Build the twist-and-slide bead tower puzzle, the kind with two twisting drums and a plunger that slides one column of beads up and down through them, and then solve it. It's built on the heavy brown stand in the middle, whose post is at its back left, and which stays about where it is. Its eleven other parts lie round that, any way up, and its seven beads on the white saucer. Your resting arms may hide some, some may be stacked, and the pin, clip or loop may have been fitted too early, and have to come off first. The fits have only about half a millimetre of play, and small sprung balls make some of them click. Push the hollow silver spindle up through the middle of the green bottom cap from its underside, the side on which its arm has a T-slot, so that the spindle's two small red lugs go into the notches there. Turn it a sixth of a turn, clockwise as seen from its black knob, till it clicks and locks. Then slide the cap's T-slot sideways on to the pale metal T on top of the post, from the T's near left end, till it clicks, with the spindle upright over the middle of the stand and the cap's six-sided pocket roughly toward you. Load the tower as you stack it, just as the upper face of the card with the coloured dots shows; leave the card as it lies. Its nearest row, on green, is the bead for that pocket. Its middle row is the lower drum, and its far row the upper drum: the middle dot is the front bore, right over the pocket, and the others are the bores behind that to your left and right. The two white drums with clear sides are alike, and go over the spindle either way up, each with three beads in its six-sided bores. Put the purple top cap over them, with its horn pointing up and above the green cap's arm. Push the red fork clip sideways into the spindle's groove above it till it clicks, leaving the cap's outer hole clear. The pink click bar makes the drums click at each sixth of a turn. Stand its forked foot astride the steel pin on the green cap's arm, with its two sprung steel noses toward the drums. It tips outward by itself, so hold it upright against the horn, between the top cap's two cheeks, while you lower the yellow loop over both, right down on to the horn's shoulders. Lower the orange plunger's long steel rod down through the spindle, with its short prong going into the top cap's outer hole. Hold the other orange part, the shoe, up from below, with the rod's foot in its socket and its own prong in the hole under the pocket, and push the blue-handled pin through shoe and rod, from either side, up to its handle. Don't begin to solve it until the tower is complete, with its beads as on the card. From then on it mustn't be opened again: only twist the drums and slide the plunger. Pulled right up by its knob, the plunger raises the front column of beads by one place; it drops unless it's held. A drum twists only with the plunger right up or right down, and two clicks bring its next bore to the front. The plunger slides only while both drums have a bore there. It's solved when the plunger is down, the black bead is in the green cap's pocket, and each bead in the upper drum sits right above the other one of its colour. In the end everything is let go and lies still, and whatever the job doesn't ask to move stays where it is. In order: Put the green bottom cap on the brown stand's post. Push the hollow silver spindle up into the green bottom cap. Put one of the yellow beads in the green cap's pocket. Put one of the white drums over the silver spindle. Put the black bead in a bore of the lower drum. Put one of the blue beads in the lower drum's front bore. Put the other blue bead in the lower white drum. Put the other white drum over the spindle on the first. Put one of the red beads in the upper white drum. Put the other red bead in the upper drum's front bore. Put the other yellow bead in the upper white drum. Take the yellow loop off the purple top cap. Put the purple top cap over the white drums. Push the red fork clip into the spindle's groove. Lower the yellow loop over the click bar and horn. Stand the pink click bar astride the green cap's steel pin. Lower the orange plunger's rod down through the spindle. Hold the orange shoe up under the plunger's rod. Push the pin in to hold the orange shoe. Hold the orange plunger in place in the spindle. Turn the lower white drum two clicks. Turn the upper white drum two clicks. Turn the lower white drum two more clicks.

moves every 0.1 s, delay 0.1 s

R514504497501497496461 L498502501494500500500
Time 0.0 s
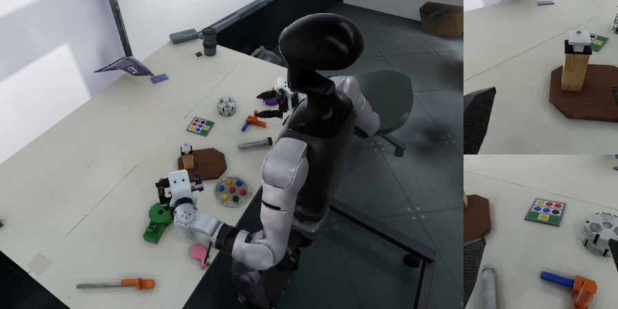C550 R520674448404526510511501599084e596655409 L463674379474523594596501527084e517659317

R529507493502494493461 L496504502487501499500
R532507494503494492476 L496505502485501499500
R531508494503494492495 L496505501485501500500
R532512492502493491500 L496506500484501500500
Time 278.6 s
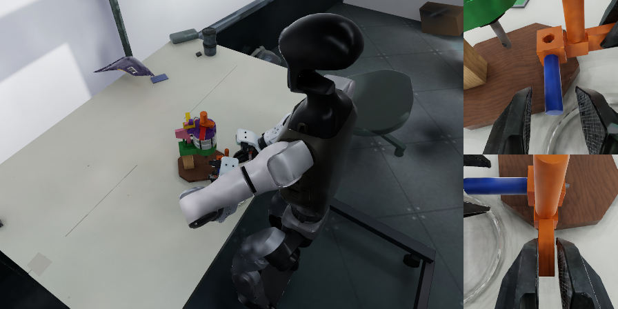C550 R501697406423564499500500600010e578662419 L492694397486545588596527501030e483638331

L498503508
L498504508
L498502505
L498501503
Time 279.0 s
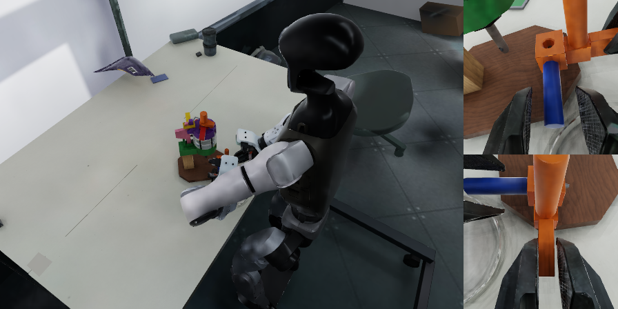C550 R501697406423564499500500600010e578662419 L492695399486545588596527501030e483639333

L498500501
hold
L499499501500500501470
L499499501500500501470
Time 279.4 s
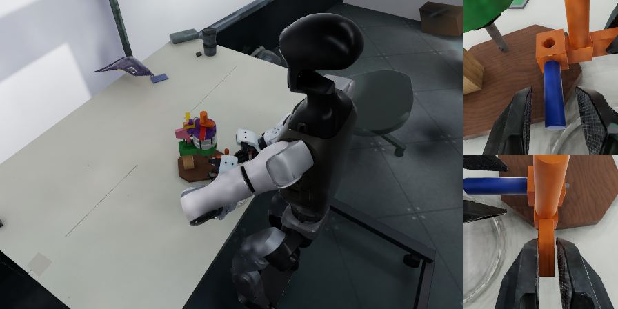C550 R501697406423564499500500600010e578662419 L492695399486546588596527501023e483639333

L499499501500500500483
L500499501500500500488
L500499501500500500488
L500499501500500500488
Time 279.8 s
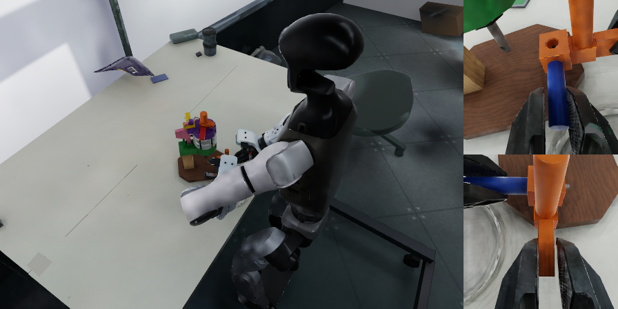C550 R501697406423564499500500600010e578662419 L491695399486546588596528501012e483639333

hold
hold
hold
hold
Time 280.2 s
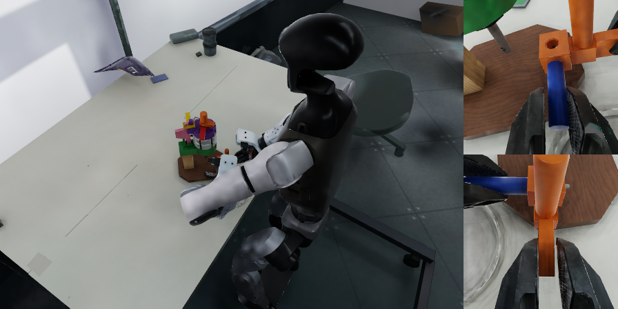C550 R501697406423564500500500600010e578662419 L491695400486546588596527502012e483639333

L500500498
L500500496
L500500495
L501501494
L502502493
L502502492
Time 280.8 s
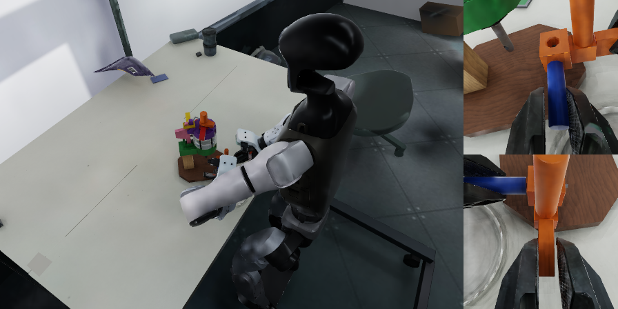C550 R501696406423564499500501600010e578662419 L491695399485546588596528502012e483639333

L502502490
L502502489
L502502488
L502502488
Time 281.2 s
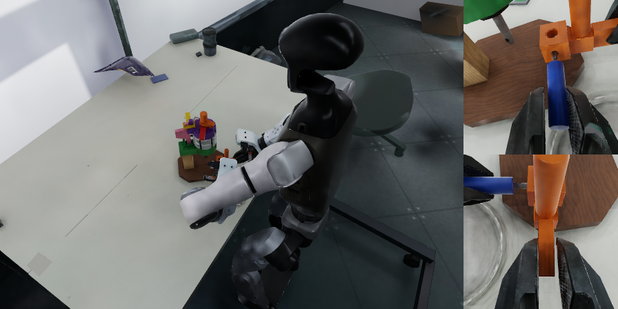C550 R501696406423564499500501600010e578662419 L491695396485546588596527502012e483638331

L502502491
L501502492
L501502491
L501502490
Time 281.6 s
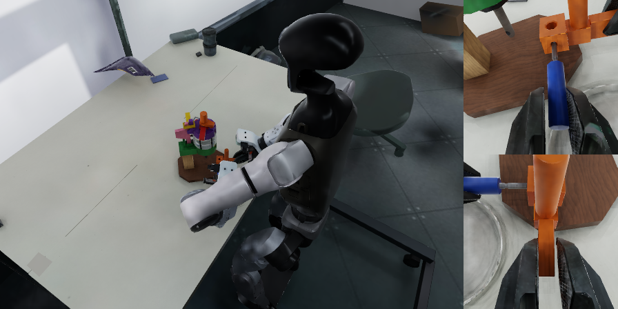C550 R501696406423564499500501600010e578662419 L491695394486545588596527502012e484638329

L501502490
L501502489
L501502490
L501503493
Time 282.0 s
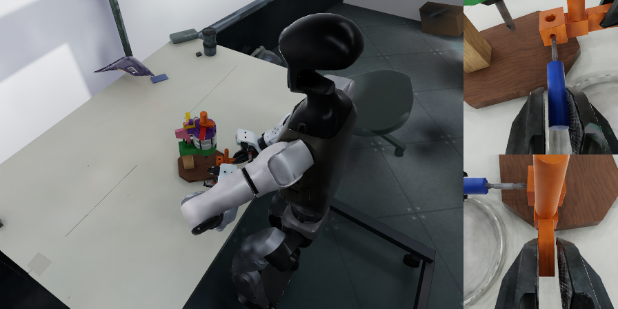C550 R501696406423564499500501600010e578662419 L491695391486545588596527502012e484637328

L500503496
L500503496
L501502497
L501502497
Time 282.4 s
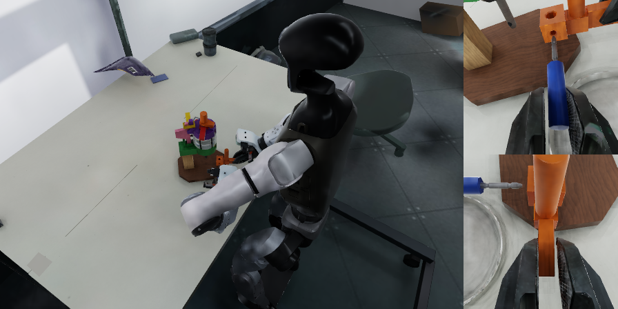C550 R501696406423564499500501600010e578662419 L491695390486545588596527501012e484637327

L501502497
L500501498
hold
hold
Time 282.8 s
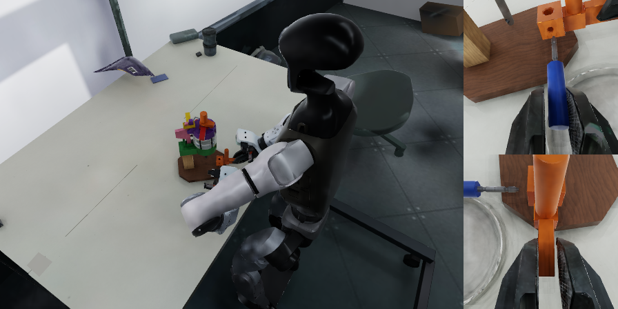C550 R501697406423564499500501600010e578662419 L492695390486546588596527501012e485637327

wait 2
R504494501501502494491 L494499495499505497490
R508488501503504488491 L488497489497509494490
R509485498503504486491 L478495494497513494490
R510488498503503486491 L474493502499516494490
R510494499502502488491 L469494509501517497490
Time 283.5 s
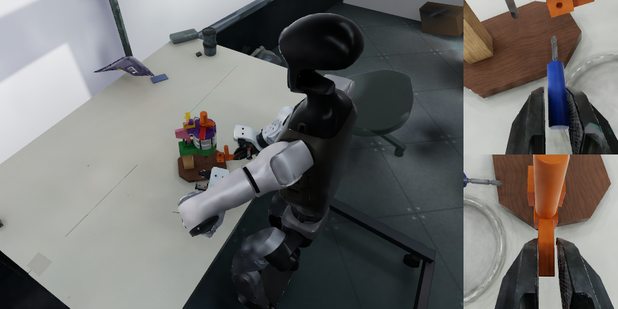C550 R502692407431572506505497600010e572665415 L487694387500549587597522488012e484634326

R509496499502501491491 L465493513503516500490
R507498500502501493491e487501499 L466493513504512503490
R504498496500500494491 L465493511504508505490
R504499492498501494491 L477495506503504504490
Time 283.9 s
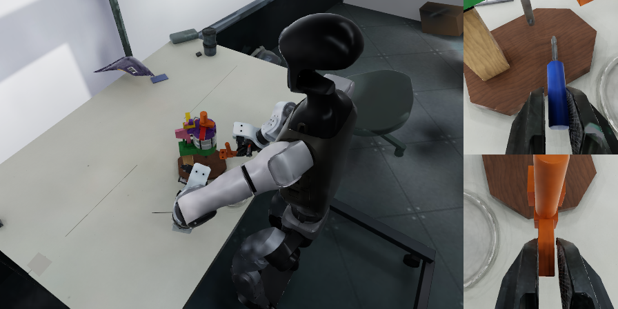C550 R504690408438578512509492599010e565667410 L479694390519548586593520469012e483636331

R504499492498502494491 L484495504502500503490
R502499491498503495491 L491496502
R500500491498504495491e494496519 L495497503
R495507490498506500491e502498513 L494496503
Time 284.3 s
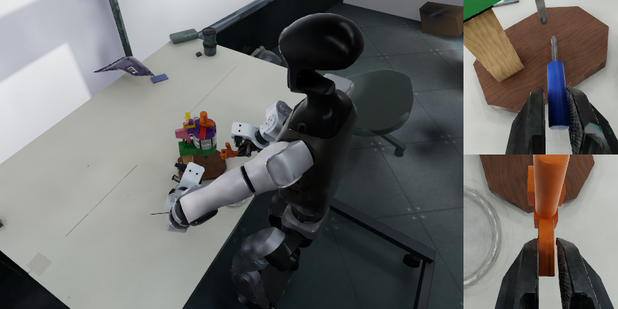C550 R505689407443581515514492599010e563667409 L476694391520547586592522466012e483639333

R493514488497509504491 L495497503
R488515487496509509491 L496497502
R487512498501508511491 L496498502
R487509497501505511491 L498498501
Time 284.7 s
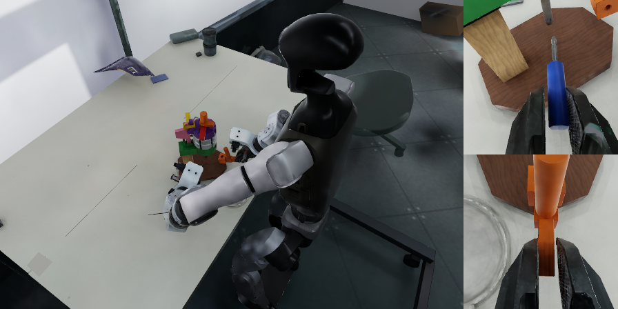C550 R503693405441579519525495597010e565667411 L475693391519547586592522468012e483639333

R489509496500504509491 L498499501
R490509496499503509491
R492509497499502508491
R494506498500501506491
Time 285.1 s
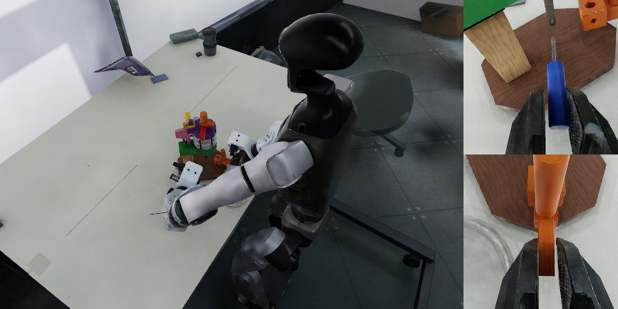C550 R499697405434572523530497595010e568666412 L474693391519547586592523468012e483639333

R494504497500501505491
R495505497500501505491
R496505497500501504491
R496505497500501504491
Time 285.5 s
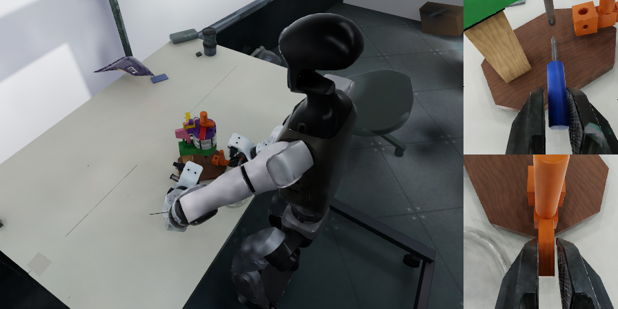C550 R497698405431568525532498595010e570666412 L474693391519547586592523468012e483639333

R496505497500501504491
R497504496499500503491
R498501496
R499500496
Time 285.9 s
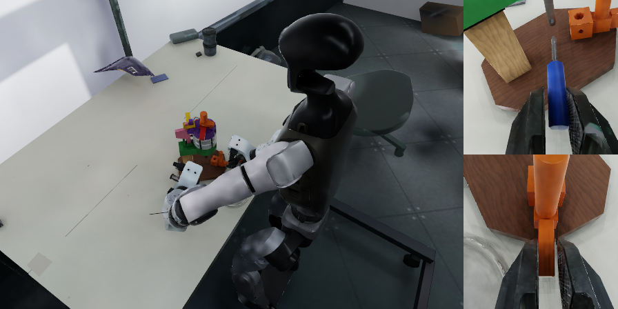C550 R496700405428565526534499594010e570666412 L474693391519547586592523468012e483639333

R500500496
R500500496
R500500497
R500500497
hold
